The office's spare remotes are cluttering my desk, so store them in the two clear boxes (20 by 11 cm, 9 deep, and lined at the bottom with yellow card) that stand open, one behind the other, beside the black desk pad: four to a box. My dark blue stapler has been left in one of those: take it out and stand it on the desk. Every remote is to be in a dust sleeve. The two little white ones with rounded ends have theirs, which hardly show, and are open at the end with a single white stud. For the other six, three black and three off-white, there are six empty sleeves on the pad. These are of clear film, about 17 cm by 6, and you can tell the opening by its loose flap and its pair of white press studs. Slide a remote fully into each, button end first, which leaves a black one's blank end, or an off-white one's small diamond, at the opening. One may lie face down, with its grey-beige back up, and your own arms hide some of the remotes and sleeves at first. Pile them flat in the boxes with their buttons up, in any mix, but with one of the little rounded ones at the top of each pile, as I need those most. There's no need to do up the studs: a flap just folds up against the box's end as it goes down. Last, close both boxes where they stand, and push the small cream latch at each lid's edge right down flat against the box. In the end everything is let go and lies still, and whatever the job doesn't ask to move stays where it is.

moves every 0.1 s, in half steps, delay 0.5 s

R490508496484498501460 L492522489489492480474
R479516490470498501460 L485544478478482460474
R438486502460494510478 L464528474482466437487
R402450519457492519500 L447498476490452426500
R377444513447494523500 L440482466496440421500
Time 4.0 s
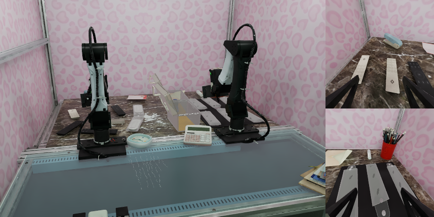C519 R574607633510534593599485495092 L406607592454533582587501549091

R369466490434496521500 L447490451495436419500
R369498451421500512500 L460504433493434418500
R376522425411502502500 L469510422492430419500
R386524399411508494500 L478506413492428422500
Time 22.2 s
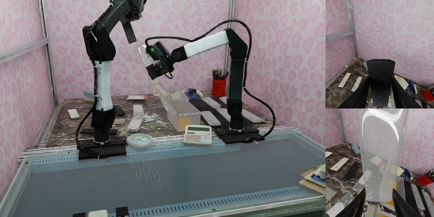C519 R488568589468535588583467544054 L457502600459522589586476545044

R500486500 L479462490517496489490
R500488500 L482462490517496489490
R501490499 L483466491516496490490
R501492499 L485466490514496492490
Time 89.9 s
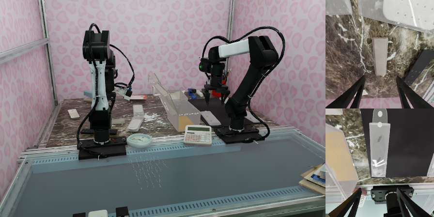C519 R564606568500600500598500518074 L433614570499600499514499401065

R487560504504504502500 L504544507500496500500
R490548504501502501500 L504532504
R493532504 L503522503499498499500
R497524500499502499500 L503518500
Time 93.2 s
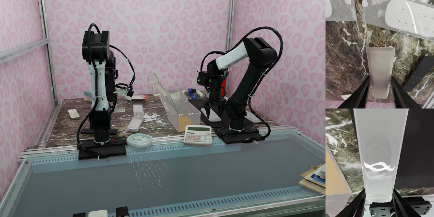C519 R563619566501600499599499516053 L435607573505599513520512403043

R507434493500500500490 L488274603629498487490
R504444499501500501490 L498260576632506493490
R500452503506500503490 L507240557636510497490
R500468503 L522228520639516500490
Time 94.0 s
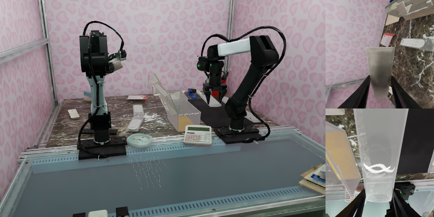C519 R562602567501600499599500516053 L432560597515542590539581456043

R500486503 L575274342634530504490
R500488503 L573306316627532500490
R501492501 L571330296623532496490
L555376326596528494490
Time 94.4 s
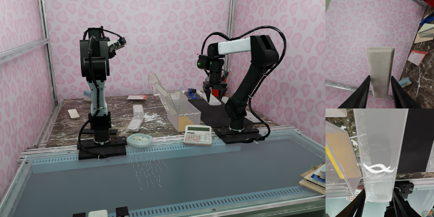C519 R562601567501600499599499516053 L437532597524490596539592500043

L540416362571522493490
L515444406547510494490
L503462436530504494490
L495468455523500495490
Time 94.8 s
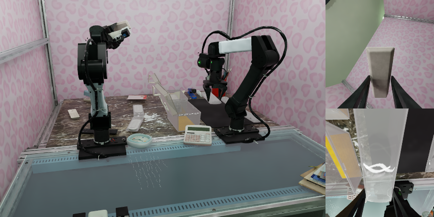C519 R562600567500600500599500516053 L450510582540445574543582538043

L494472462517500495490
L494474467514498495490
L494478470514498495490
L493480476511498495490
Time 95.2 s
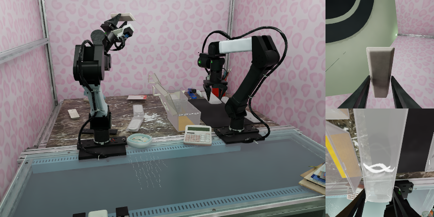C519 R562599567500600500599500516053 L455502569545430555548571551043

L493486484509498495490
L493492496
L494498500
L497500503
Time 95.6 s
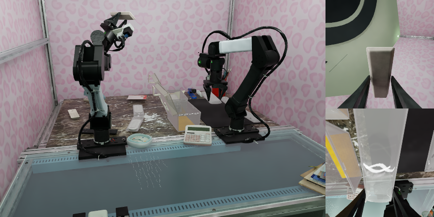C519 R562599567500600500599500516053 L456501566546427551548569554043

L498500504
L498502504
L500502503
L500502503
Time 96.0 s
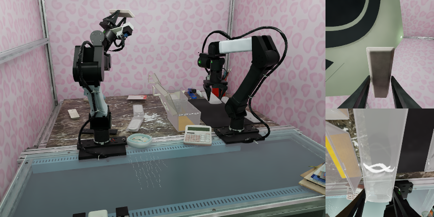C519 R562599567500600500599500516053 L455499564544424548549565557043

L500502503
L500502503
L500502503
L500502503
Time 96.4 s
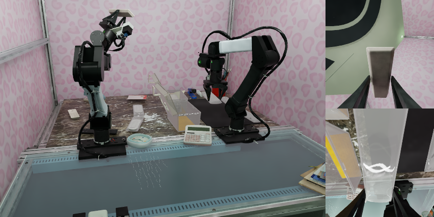C519 R562599567500600500599500516053 L455499564543424549550565557043

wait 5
R479486498488474517490 L512492521501496516490
R459472495478450535490 L526484542502494528490
R430444520478432558490 L541458574509492544490
R413430539483424572490 L550440596516492554490
R395416564497422583490 L554442609521492560490
R387408575511422589490 L558454613523492561490
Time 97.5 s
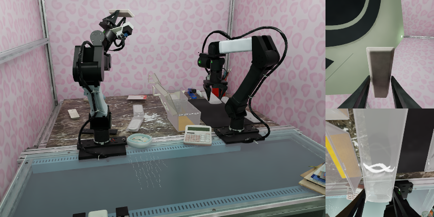C519 R562599567499600501598501518053 L455499565544425549549566557043

R379404582522424592490 L561468607531496564490
R376400588531426593490 L563478609534498564490
R368400588536430593490 L561502613535500566490
R362398588540432594490 L561520613537502567490
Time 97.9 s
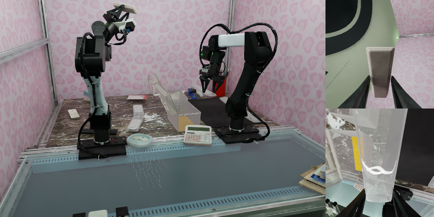C519 R552588577473596492586528543053 L459491581556434549532573561043

R354400576542434593490 L561540607541506566490
R349400565541436591490 L559556602545510565490
R368424538528446573490 L558576589547512558490
R391448519517458556490 L555588575548514553490
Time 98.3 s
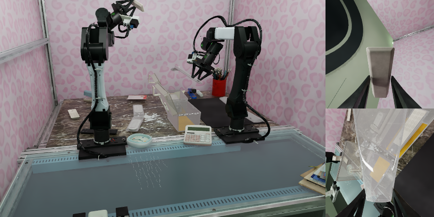C519 R536574593441580489550547572053 L467486602573447542510569571043

R435470501506474535490 L547584541539512538490
R465480495499484525490 L539570512529510525490
R483484494495490518490 L521550491517506514490
R487488495495492515490 L509538486510502507490
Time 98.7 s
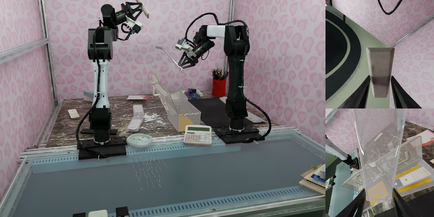C519 R515562607419556482509541591053 L475493621588464530494554584043

R487492495494494514490 L502522487507500504490
R487494495493494513490 L500494480510500504490
R490498496493496510490 L501470472516500502490
R493500496494496506490 L499466470516500502490
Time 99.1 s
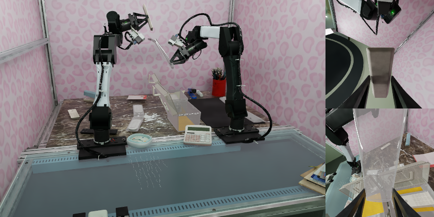C519 R509560607416549477497537593053 L481506628594474521492543590043

R496500496 L501468472516502502490
L501468472513502502490
L502472476511502500490
L500478483507500502490
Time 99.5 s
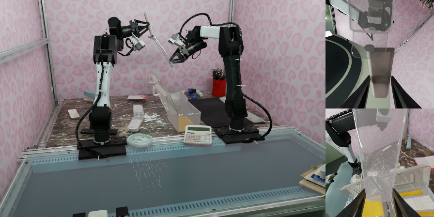C519 R508559607414546476494538592053 L481514630595476522491546588043

L499486490
L499496499
L501504504
L501508507
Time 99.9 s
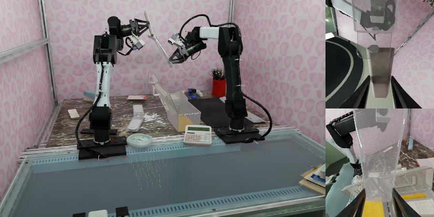C519 R507559607414543474492539592053 L481511628595476521491542590043

L500506508
L498506507
L500504506
L500504503
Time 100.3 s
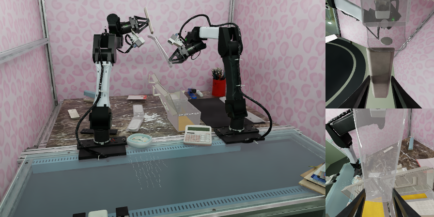C519 R507559607414544474492539592053 L481508625595475520491540591043

L500502503
hold
hold
L500504500501500499490
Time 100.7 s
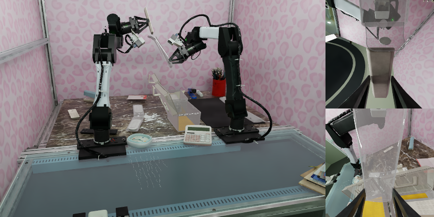C519 R507559607414544474492539592053 L481509626595476520491541591043

L500506497503500497490
L500514497
L497524497
L503534497496500496490
L507536496496500496490
L511528492
L514514486500500494490
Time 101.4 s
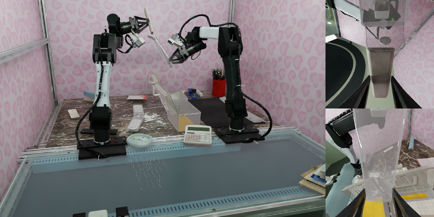C519 R507559607414544474492539592053 L481508625595475520491538592043

L516504485
L517498486502498496490
L519496488
L520496492
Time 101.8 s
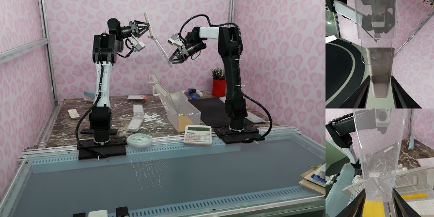C519 R507559607414544474492539592053 L481516626595476520491542590043

L519494493
L516494496500498494490
L509490495502494487490
L507488490505492482490
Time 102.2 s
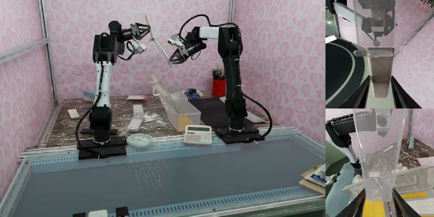C519 R507559607414545474492540592053 L483517625595475520492541591043

L503492489505490476490
L500492486505490473490
L498492483505490473490
L495492483505490470490
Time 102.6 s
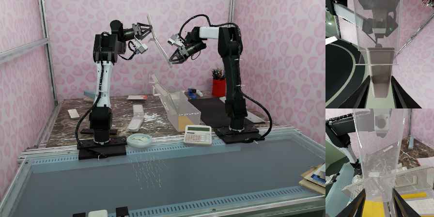C519 R507559607414544474492539592053 L485517625595475520492541591043

L496498482505492473490
L495500480503492475490
L498504483502494482490
L497504486499494484490
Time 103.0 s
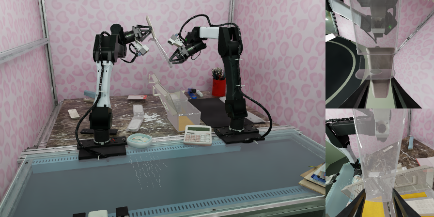C519 R507559607414544474493539592053 L484519624591467524491541591043

L497498489500496489490
L497494489500498492490
L497490491502498493490
L497492491500498492490
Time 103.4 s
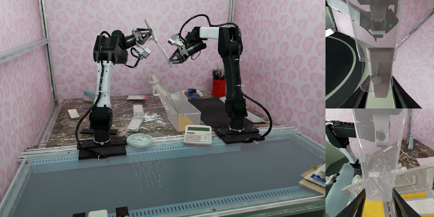C519 R507559607414544474493539592053 L484522623587460527492541591043

L497492491500498492490
L497492491499498493490
L499492493
L499492493
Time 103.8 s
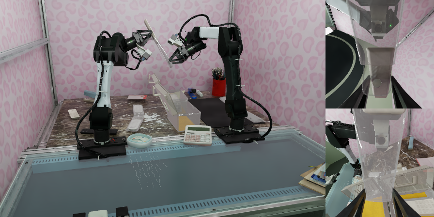C519 R507559607414544474493539592053 L484522623587458527491541591043

L499492496
hold
hold
hold
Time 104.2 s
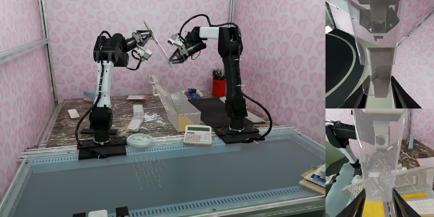C519 R507559607414544474492539592053 L484522623585456528492542590043

hold
hold
hold
hold
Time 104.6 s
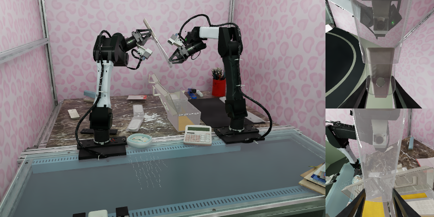C519 R507559607414544474492539592053 L484521622585455528492542590043

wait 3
L503506497503500500490
L506510494
L509514495
L509516495501500501490
L506508494
L503504497
L500496497506498500490
L500494497506498500490
L499494496506498500517
L499494496506498500517
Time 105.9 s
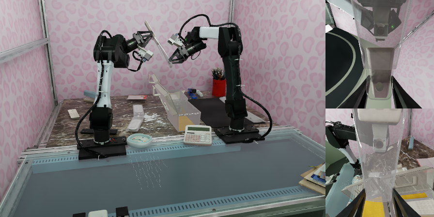C519 R507559607414544474492539592053 L486524621585456528493544590043

L500496497504498499516
hold
hold
hold
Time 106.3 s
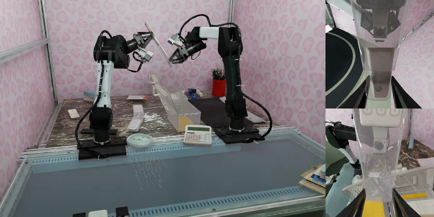C519 R507559607414544474492539592053 L486524621585456528493543590044

hold
L483500497499502501500
L468496492499504501500
L438498510484500498500
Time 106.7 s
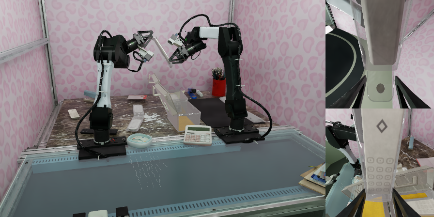C519 R507559607414544474492539592053 L486523621585455528492541591059

L413504528470496498500
L389518551442484495500
L380532565418476490500
R520504472481510480490 L384550561403472482500
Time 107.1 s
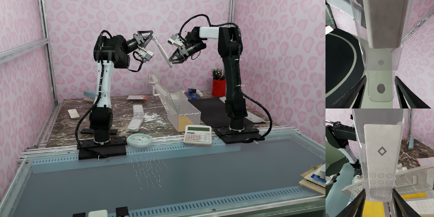C519 R507559607414544474492539592053 L485523620585454528493541591059

R541506444461522457490 L391564557399468475500
R563500401449534432490 L401596545395464471500
R578486367447540418490 L407624536390462469500
R581486359454550411490 L416648514389462471506
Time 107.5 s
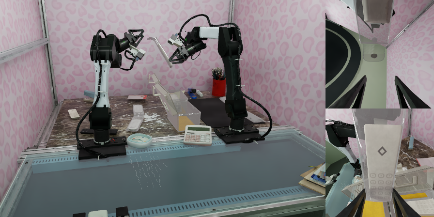C519 R507559607414544474492539592053 L468523626580458544486557581059

R582502369458558407490 L422660497390460472506
R573528394468572406490 L436672468393462475500
R568548415477580406490 L446678447396462478500
R565570426484586408490 L458680421399464481500
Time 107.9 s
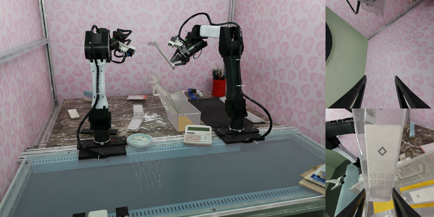C519 R512559597423557472512556582053 L453531630565477573482588544059

R564580436492588411490 L468674406403466485500
R561596445505586415490 L480666389407472490500
R556606455514580420490 L490658380411474491500
R529624472524566438490 L496648368414478494500
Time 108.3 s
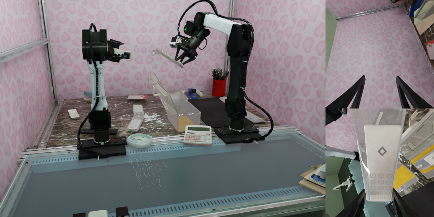C519 R519557575445580476551555566053 L442552626545511589488599493065

R499634490532552458490 L499640360417480497500
R501620501527534471490 L502628352419482500500
R511598506522520476490 L505620343419484503500
R512556516519514485490 L506608336422486505500
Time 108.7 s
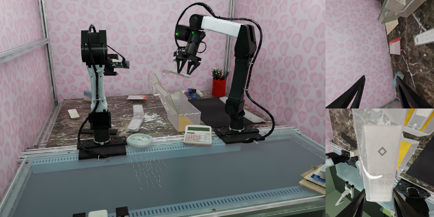C519 R525571559479596482586527543053 L438574610530549582496587450065

R511530520517510489490 L506598330422488508500
R508512523516506493490 L504586325422492511500
R511510520514504495490 L501578319422494514500
R514508520513504493490 L495568319425496517500
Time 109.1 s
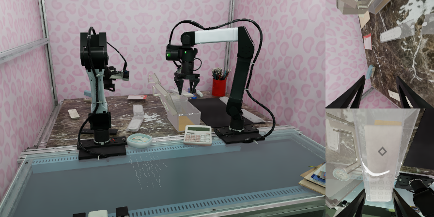C519 R527591552498599489595506531053 L436592589519577561501562422065

R515508516511504492490 L494562320425498520500
R511502512509502495490 L499550357440500513500
R508502509504502496490 L504540394453502506500
R506500503 L507526435469500499500
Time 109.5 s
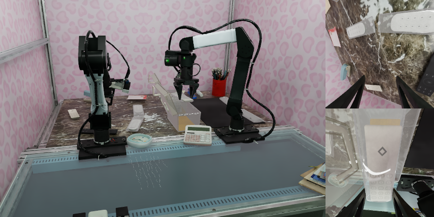C519 R526594553499600491596504529053 L435604565509594533500533406065

R506500500 L511514459479498495500
R504500499 L512508472485498493500
R504500499 L513508476486498491500
L513508479486498491500
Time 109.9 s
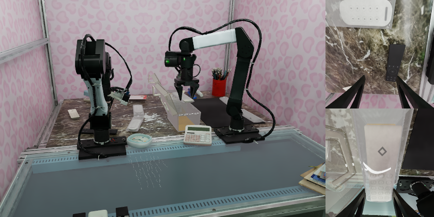C519 R527595555501600496596500527053 L434611544497600507497507400065

L513508479486498491500
L513506482487498493500
L512504486490498493500
L510502493494498494500
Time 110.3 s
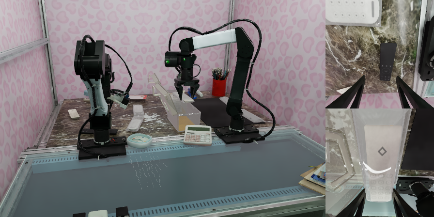C519 R528595555502600496596500527053 L433612542496600505496505400065

L507502496
hold
hold
hold
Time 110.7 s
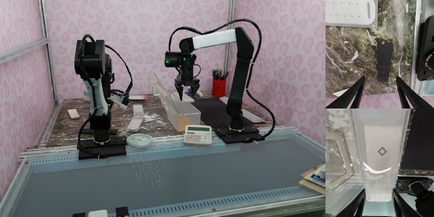C519 R528595555502600496596499527053 L434613540497600500497500400065

hold
hold
R497504497
R494508494500500503490
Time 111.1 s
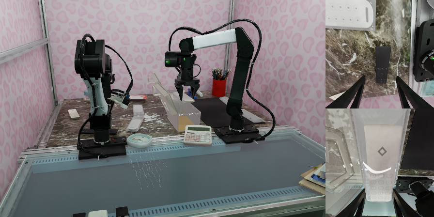C519 R528595555502600496596499527053 L435613539499600498498498400065

R495518491497500503490
R492526489496500504490
R493528484489498503490
R496528482483496502490
R493524493477498500490
R491526503475498497490
R487524518482500498490
